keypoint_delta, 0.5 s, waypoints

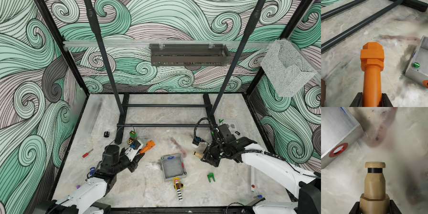R 219 758 302, -36 91 19, 49 1 87, 29. L -91 754 319, 62 48 62, 69 2 -72, 21. Camera 844, 1 78 63, 100 -1 0

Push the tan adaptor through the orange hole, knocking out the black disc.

R432502507499494486454494439 L477530493526503427571504406
